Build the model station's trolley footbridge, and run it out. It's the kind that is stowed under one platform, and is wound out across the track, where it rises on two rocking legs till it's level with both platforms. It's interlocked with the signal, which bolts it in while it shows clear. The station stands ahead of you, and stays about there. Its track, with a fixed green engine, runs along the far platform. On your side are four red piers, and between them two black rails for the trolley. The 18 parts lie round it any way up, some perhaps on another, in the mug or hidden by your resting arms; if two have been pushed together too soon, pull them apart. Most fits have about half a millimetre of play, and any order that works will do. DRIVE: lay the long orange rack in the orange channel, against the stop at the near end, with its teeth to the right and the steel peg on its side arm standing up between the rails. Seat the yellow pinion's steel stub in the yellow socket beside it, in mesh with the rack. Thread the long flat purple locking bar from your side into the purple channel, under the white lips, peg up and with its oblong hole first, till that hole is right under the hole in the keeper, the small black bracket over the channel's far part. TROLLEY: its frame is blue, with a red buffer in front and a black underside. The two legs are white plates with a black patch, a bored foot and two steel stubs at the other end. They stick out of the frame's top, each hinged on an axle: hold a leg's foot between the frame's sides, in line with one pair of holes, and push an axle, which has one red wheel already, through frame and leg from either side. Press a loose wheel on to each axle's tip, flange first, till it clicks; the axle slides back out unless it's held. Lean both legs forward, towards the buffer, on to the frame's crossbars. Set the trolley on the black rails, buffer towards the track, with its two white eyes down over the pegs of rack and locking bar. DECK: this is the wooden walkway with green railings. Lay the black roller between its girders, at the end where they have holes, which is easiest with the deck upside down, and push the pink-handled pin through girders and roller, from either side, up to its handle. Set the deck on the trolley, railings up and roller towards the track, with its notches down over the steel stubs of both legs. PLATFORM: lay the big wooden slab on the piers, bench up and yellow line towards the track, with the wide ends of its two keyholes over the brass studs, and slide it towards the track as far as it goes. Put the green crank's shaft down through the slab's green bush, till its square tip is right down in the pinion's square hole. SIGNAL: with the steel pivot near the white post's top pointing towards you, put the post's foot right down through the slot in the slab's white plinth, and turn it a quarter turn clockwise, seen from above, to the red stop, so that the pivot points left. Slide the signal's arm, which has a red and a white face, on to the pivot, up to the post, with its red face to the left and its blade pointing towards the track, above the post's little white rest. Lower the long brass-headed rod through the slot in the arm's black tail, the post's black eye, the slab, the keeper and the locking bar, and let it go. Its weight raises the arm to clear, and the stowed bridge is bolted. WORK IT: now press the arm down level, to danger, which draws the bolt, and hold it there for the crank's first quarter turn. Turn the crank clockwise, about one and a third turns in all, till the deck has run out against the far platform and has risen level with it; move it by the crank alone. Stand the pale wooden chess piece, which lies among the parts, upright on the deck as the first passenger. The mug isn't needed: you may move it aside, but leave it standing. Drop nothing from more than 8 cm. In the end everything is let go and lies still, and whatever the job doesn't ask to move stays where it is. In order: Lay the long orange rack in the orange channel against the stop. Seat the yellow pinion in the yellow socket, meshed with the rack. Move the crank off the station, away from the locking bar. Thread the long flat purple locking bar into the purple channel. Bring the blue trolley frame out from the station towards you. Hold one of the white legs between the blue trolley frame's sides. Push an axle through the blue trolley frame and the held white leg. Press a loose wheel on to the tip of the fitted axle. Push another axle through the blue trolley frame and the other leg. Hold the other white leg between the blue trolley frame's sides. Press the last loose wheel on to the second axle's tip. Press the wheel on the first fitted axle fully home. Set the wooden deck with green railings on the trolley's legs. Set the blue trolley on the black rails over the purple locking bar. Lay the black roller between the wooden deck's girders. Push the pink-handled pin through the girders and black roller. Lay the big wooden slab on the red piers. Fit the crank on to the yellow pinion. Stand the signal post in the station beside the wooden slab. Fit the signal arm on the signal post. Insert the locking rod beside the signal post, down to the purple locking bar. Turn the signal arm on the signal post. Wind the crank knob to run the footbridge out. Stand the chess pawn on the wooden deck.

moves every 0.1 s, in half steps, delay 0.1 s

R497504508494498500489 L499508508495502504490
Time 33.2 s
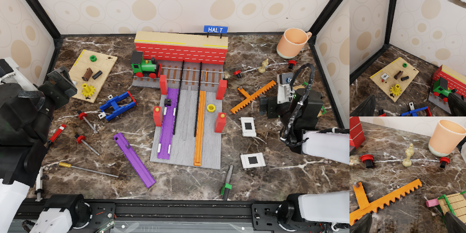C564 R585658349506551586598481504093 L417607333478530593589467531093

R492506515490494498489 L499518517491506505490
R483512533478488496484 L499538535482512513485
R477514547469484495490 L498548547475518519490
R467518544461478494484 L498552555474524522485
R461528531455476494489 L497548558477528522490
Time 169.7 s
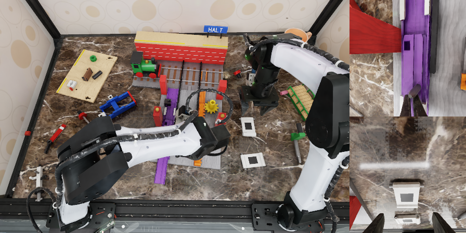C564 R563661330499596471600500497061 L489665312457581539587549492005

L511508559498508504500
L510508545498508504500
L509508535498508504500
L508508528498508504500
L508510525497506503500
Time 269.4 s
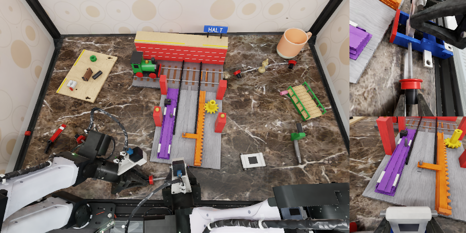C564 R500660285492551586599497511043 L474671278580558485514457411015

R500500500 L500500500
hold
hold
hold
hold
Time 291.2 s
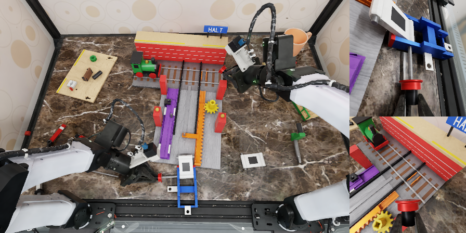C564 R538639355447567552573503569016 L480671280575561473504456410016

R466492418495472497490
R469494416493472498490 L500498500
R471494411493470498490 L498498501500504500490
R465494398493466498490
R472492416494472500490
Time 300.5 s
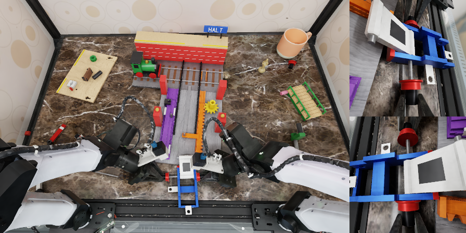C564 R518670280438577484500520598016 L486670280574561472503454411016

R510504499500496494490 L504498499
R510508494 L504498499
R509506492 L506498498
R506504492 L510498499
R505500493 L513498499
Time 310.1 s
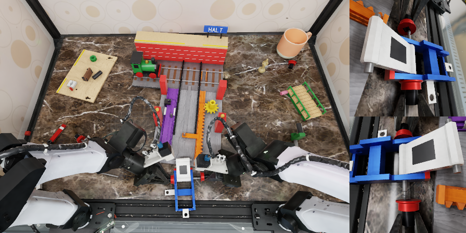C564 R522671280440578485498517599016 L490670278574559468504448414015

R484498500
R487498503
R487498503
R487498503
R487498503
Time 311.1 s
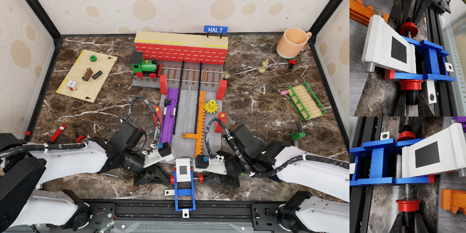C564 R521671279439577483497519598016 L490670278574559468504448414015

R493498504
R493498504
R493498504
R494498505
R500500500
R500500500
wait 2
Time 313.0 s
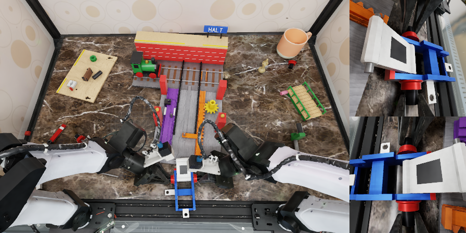C564 R516670279438577484497518598016 L490670278575558468503449414015

R472476511505494515490 L520480514509502489490
R466470513507494518490 L524476516511504488490
R461464513509492519490 L529472518512504484490
R455458515510492523490 L532468522514504483490
R451454516511492525490 L535464522516506481490
R446448517512490529490 L539460524516506478490
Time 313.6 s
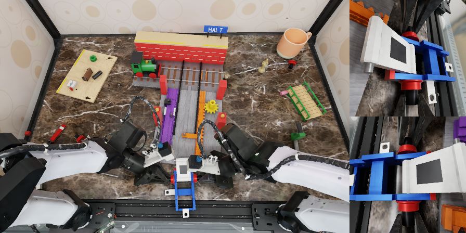C564 R516670279439577484497518598016 L490670279575558468504449414015

R442442519513488531490 L542454527519506476490
R436436521515488535490 L547450530520508474490
R436436521515488535490 L547450530520508474490
R432430522517486538490 L550446531523508472490
R425424523517486541490 L553442534523508469490
R420418524520484544490 L557438535526510466490
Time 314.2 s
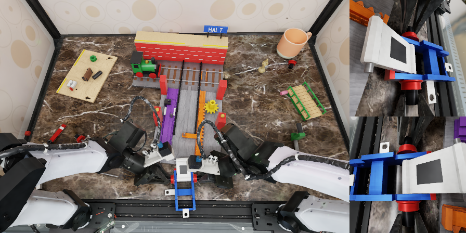C564 R516671279439578484497518598016 L490670278574559468504448414015

R420418524520484544490 L557438535526510466490
R422418526520484544490 L557438535526510466490
R422416526518484545490 L558438537526510466490
R422416526518484545490 L558436537526510466490
R422416526518484545490 L557438535526510466490
R420418524518484545490 L557438535526510466490
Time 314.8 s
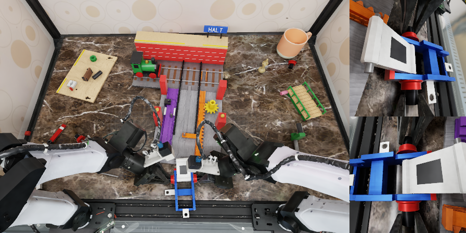C564 R516671279440578484497518598016 L490670278574559468504448414015

R420416524518484545490 L557438535526510466490
R420416524518484545490 L557438535526510466490
R422416526518484545490 L557438535526510466490
R422416526518484545490 L557438535526510466490
R422418526518484545490 L557438535526510466490
R420418524518484545490 L557438535526510466490
R422418526518484545490 L557438535526510466490
R426424525518486542490 L553442534523508469490
R432430522517486538490 L550446531523508472490
R436436521516488537490 L546452529522508473490
R442442519515488532490 L544456526519508476490
R446448517514490528490 L539460524517506477490
R451454516512490526490 L537466521516506481490
R452454515511492525490 L537466521516506481490
R459460514510492523490 L531470518514506483490
R465466512509494519490 L529474515511504485490
R469470511507494518490 L525478513509504486490
R475476508506496513490 L520482511509504489490
R481482506505496512490 L518486508506504492490
R485488505502498509490 L514490507505502493490
R487488503504498507490 L512490505505502493490
R494492502502498506490 L508494503505502496490
R500498500500498503490 L506498500502502499490
R504502499500500500490 L500502497500500500490
R510508496497500497490 L498506494498500501490
R513512494498500494490 L495508494497500503490
R519514491496502493490 L492512491497500505490
R518516490496500493490 L492512491495500507490
R522518489494502490490 L488514489494498508490
R528522486492502488490 L485516486492498509490
R531526484493502485490 L481518484492498509490
R531526484493502485490 L483518483492498509490
R531526484493502485490 L483518483492498509490
R531524484493502485490 L483518483491498511490
R531524484493502485490 L483518483491498511490
R529524485494502487490 L483518483491498511490
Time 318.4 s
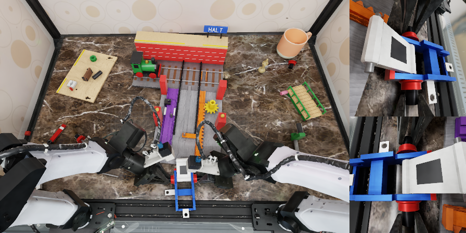C564 R516671279440578484497518598016 L490670278574559468504449414015

R528524486494502487490 L483518483491498511490
R528524486494502487490 L483518483491498511490
R528524486494502487490 L483518483491498511490
R528524486494502487490 L483518483491498511490
R528524486494502487490 L483518483491498511490
R527522485492502488490 L483518483491498511490
R525522483494502487490 L483518483491498511490
R525522483494502487490 L484516485492500509490
R524522485494500487490 L485516486492500509490
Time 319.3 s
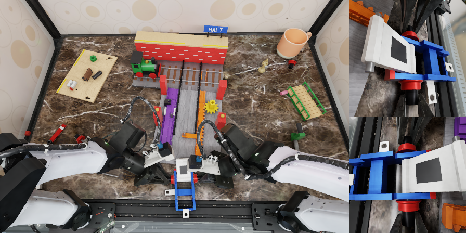C564 R517671279439578484497519598016 L490671278575558468504449414015

R524522485494500487490 L485516486492500509490
R521516487495500488490 L487512488494500508490
R519512489495502491490 L488510489494498508490
R516508491496502493490 L489506491494498505490
R513504494498502494490 L489504494494498505490
R512504495498500494490 L489504494494498505490
R512504495 L490504495495498504490
R512504495 L492504494497500505490
R510504494 L492504494497500505490
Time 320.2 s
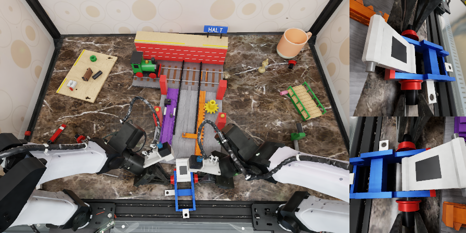C564 R517671279439578484498519598016 L490671278575558468504448415015

R509504495 L490504495497500505490
R509504495 L490504495497500505490
R509504495 L492504494497500505490
R509504495 L492504494497500505490
R509504495 L492504494497500505490
R509504495 L492504494497500505490
R509504495 L490504495
R507504496 L492504497
R506504498 L493504498
R504504499 L494504500
R504504499 L494504500
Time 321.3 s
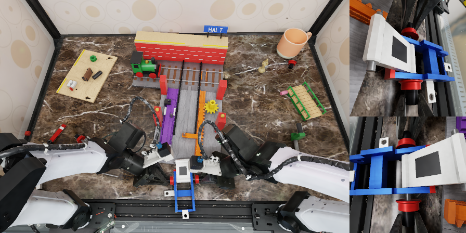C564 R518671278440578483498520598016 L489670278575558467504446416015

R504504499 L494504500
R503504500 L494504500
R503504500 L494504500
R503504500 L496504498
R503504500 L497504500
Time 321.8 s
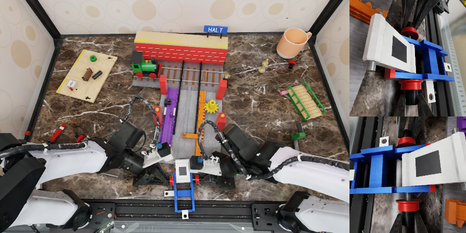C564 R518671278440578483498520598016 L489670277574558466504446416015

R503504500 L497504500
R503504500 L497504500
R503504500 L497504500
R503504500 L497504500
R503504500 L497504500
R496500501 L501502502
R489496502501500502490 L504498502502500499490
R481494503 L507496505
R476490505504500505490 L510492505503500497490
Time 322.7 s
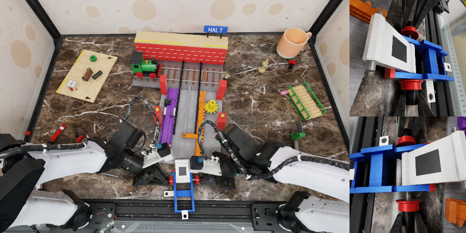C564 R518671278441579483498520598016 L489670277574558466504446416015

R471484509504500507490 L512488508503500495490
R467480510505498512490 L518486511506502492490
R462476514506498516490 L523482514509502489490
R458470515507498518490 L526478517509502486490
R455468515507496520490 L527474519511502485490
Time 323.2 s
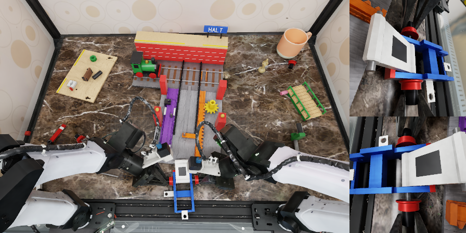C564 R518671278442580483498519598016 L489670277574558466505446416015

R450462519510496523490 L531472521512504484490
R446456520509494526490 L537466524514504483490
R442452521512494529490 L538464525516504478490
R436446524512494532490 L542460527517506477490
R434442525513494534490 L542458527517506477490
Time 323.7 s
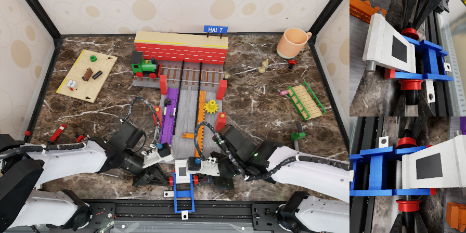C564 R517671278442580483497519598016 L489670277573559466505446416015

R430438526515492535490 L545454530519506473490
R426432527516492539490 L549452532520506472490
R426432527516492539490 L549452532520506472490
R426432527516492539490 L549452532520506472490
R430438526513492536490 L545456530519506473490
R437444525513494534490 L542460527517504477490
R443450523511494531490 L538464525516504478490
R447454522511496528490 L534468524514504480490
R453460519508496525490 L531472521513502481490
R458466518508498522490 L527476519511502485490
R460468518507498520490 L526478517511502485490
R466474516506498519490 L522480516509502486490
R471476515506500516490 L520484514508502488490
R474480512503500513490 L518486511506500489490
R477484510502500511490 L515488511506500492490
R482488510502502509490 L514492509505500493490
R485492507501502507490 L511494509505500493490
R485492507501502507490 L511492509505500493490
R484490506502500509490 L511492509505500493490
R482490507502500509490 L511492509505500493490
R482490507502500509490 L511492509505500493490
R482490507502500509490 L511492509505500493490
R482490507502500509490 L511492509505500493490
R482490507502500509490 L509494508505500493490
R484492506501500507490 L508494506503500495490
R485492505501500507490 L508494506
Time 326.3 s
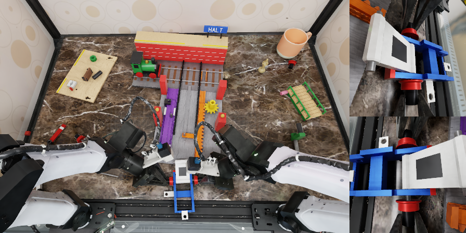C564 R517671278442580483497519598016 L489670277573559466505446416015

R487492506501500507490 L508494506
R487492506501500507490 L508494506
R487492506501500507490 L508494506
R485490505502500506490 L510492505
R486488502503498503490 L510490502
R480484504505498506490 L515486505506502495490
R474478509506498510490 L518484508506504492490
R469474511508496512490 L522480510508504491490
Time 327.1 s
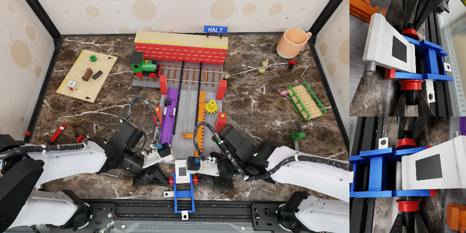C564 R517671278442580483498520598016 L489670277574559466505446416015

R464468513509496516490 L525476513511504488490
R458462515509494519490 L529472515512504487490
R452458518511494522490 L531468518512506484490
R446452517512494526490 L535464520514506483490
R440446520515492529490 L538460523516506481490
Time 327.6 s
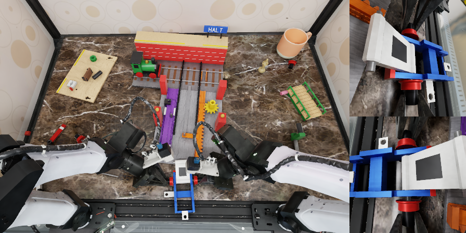C564 R517671277443580482498520598016 L489670277573559466505446416015

R435442522515492532490 L542456524517506477490
R430436523517490535490 L545452527519508476490
R424430526517490538490 L549448529520508474490
R420424527520488541490 L552444532522508473490
R413418528520488544490 L556440534523510469490
R414418527520488544490 L554440532523510469490
R409412529522486547490 L559436534525510468490
R404406530522486550490 L561432537526510466490
R401404530522484553490 L564430537527510464490
R401404530522486553490 L564430537527510464490
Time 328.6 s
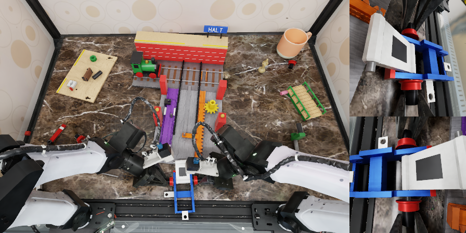C564 R517671277444581483498519598016 L489670277573559466505446416015

R400404531523486554490 L562430538527510464490
R400404531523486554490 L562430538527510464490
R400404531522486553490 L562430538527510464490
R401404533522486553490 L562430538527510464490
R401404533522486553490 L562430538527510464490
R400404531523486554490 L562430538527510464490
R400404531523486554490 L562430538527510464490
R401404533523486554490 L562430538527510464490
R400404531522486553490 L562430538527510464490
R407410530520486551490 L560434535526510466490
R413416528519486550490 L556438534523510469490
R417422527519488547490 L554442532522510470490
R422426523518488545490 L550446531520510472490
R426432522515490542490 L546450529520510474490
R429434522515490542490 L545450527520510474490
R433438521514490541490 L544454526517510477490
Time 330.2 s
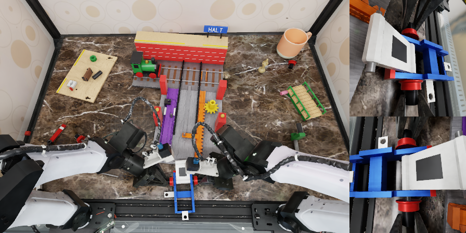C564 R517671277444581483498519598016 L489670277573560466505446416015

R439444518513490539490 L540458521516510478490
R444450514513492536490 L537462521514508480490
R448456513512492535490 L534466518513508481490
R455462512509492532490 L530470516510508484490
R455462512508492530490 L529472515510508484490
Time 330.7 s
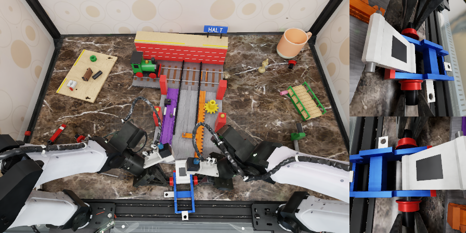C564 R517671277443581483497519598016 L489670277572560466505446416015

R460468511508494528490 L527476513509508486490
R465472509507494526490 L523480512508508488490
R471478506504496523490 L521484509506508489490
R477484504503496519490 L517488507505508490490
R483490502502496514490 L511490504503506495490
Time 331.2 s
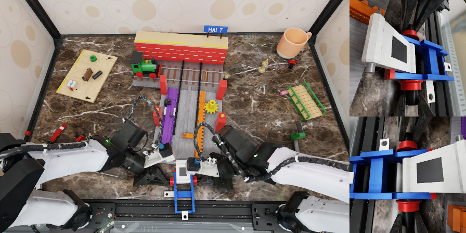C564 R516671277441579483497519598016 L490670277572560465504446416015

R484490500501496513490 L508490501503506495490
R480484501503494516490 L511488504503506492490
R476478503504494517490 L517484507505506490490
R473476502504494517490 L517482507505506490490
R468470506506494522490 L522478510507508486490
R462466512507492523490 L525474513508508485490
R459462514509492526490 L529470515510508484490
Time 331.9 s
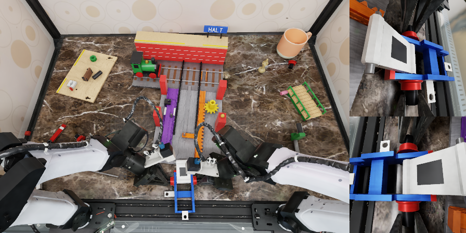C564 R516671277441579483497519598016 L490670277572560465503447415015

R451456514511490531490 L533466517511508480490
R447450515512490532490 L535462520513510478490
R442448516513490534490 L540460521514510477490
R438442517514488538490 L544456523517510474490
R434436518516488539490 L545452524518510471490
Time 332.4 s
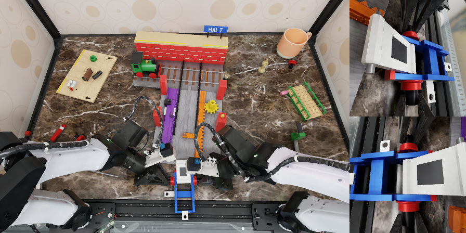C564 R516671277441578483497519598016 L490670277571560464503446416015

R429430519517486541490 L549450526519510470490
R428428518517486544490 L550448528521512469490
R425424520518486545490 L552446529522512468490
R421420521519484547490 L555442529521512466490
R416414522521484548490 L557438532522512465490
R416414522519484550490 L557438532524512463490
R417414524521484548490 L557438532524512463490
R417416524521484548490 L557438532524512463490
R417416524521484548490 L557438532524512463490
R417416524519484550490 L557438532524512463490
R416416522519484550490 L557438532524512463490
R416416522519484550490 L557438532524512463490
R417416524521484548490 L557440532524512463490
R417414524521484548490 L557438532524512463490
R417416524521484548490 L557438532524512463490
R417416524519484550490 L557440532524512463490
R438434520516488539490 L544452526518510471490
R459454514511492531490 L531466521513508478490
R474468509507494523490 L522476513508506485490
R488484505503496516490 L511486506505504490490
R498488501502496511490 L511490504502504493490
R509494498501496507490 L514494501500504494490
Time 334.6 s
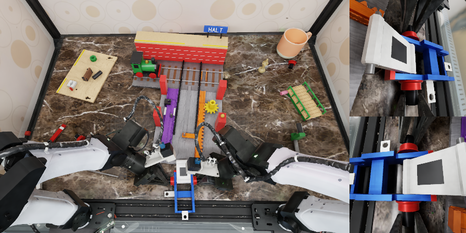C564 R516671277440578482496520598016 L490670277571560464503446416015

R520494499501496507490 L525494502500504494490
R528492499502496506490 L537494503
R524492497504496505490 L533492501
R521494497504496505490 L531492502
R516494500505496506490 L528492502
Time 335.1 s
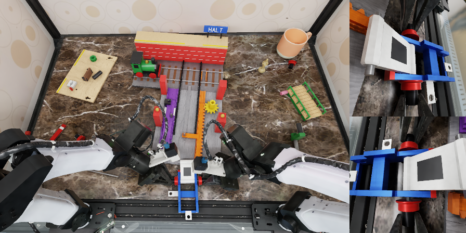C564 R521671277439577481497521598016 L493670277572560464502447416015

R517492501505496506490 L530492504
R514492501505496506490 L530492504
R514492501504496505490 L530494504
R513492502505496506490 L528494505
R510494502504496505490 L522494504
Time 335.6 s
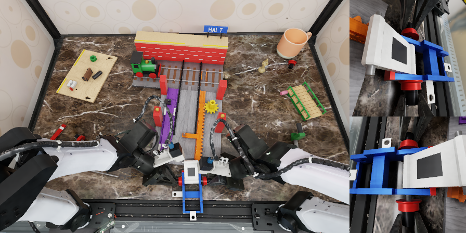C564 R525671277439577481497522598016 L497670277572559463502446416015

R506496500505496503490 L515496503502500499490
R500496500505496503490 L511496504
R500496500505496503490 L511496504
R498496501505496503490 L510496505
R498494501504496505490 L510496505
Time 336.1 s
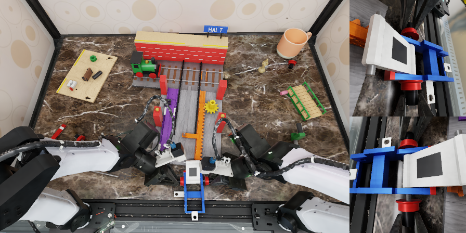C564 R525671277439577481496521598016 L497670277572559463502445416015

R497494503504498505490 L510496505
R497494503504498505490 L510496505
R497494503504498505490 L510496505
R497494503504498505490 L510496505
R497494503504498505490 L508498503
R497494503504498505490 L508498503
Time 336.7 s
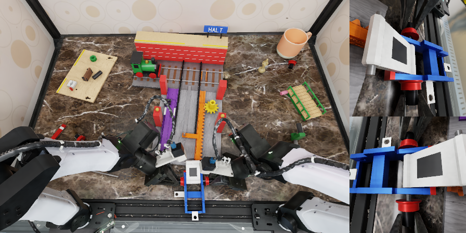C564 R526671277439577481497521598016 L498670277571559463502445416015

R497496500504498505490 L507498505
R496496501504496505490 L507498505503502497514
R496496501504496505490 L507498505503502497514
R496496501504496505490 L505498503503502497512
R496496501504498505490 L501498504
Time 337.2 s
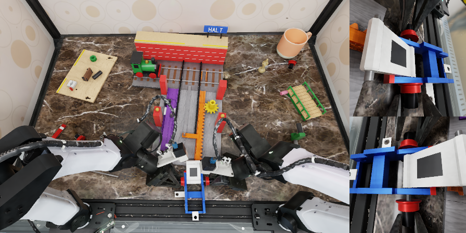C564 R526671277439577481497522598016 L499670277571559463501446416028

R496496501504498505490 L497500503
R496496501504498505490 L497500503
R496496501504498505490 L490494506
R496496501504498505490 L484488509
R497496503504498505490 L473472515
R497496503 L465456517
R496496501 L462440520500498500500
